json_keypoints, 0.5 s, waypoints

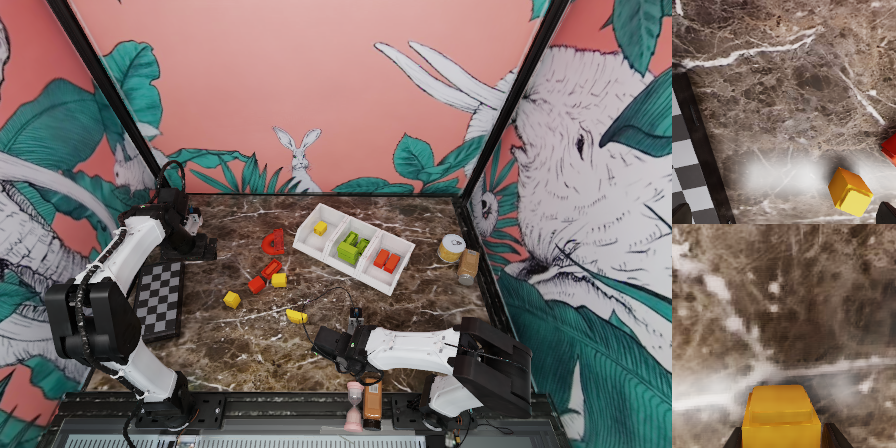R 130 -121 27, 31 -4 -95, -3 -100 4, 37. L 358 324 152, 22 1 -98, 3 -100 0, 91. Camera -118 -61 887, 63 -1 -77, 0 -100 1
{"right": {"points": [93.1, -115.4, 141.0, 131.3, -92.2, 26.1, 129.4, -149.0, 28.1]}, "left": {"points": [331.3, 322.6, 268.7, 359.3, 268.0, 151.5, 356.5, 379.3, 151.9]}}

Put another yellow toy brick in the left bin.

{"right": {"points": [103.2, -109.1, 147.7, 138.5, -102.6, 32.8, 138.2, -122.6, 33.3]}, "left": {"points": [331.9, 321.6, 268.6, 359.7, 267.7, 151.0, 357.1, 379.1, 152.1]}}
